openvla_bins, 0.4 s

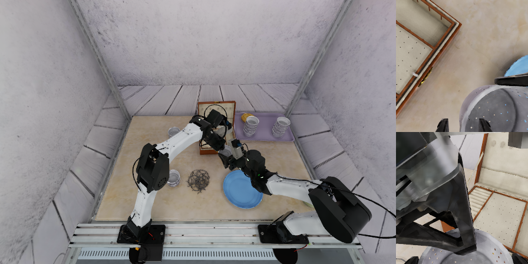R 140 97 815, -55 -41 72, 82 -44 37, 76. L 118 76 836, 50 44 75, 58 47 -66, 26. Camera 851, -1 -65 -76

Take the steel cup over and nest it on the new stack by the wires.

128 128 128 128 128 128 180 128 128 128 128 127 127 0
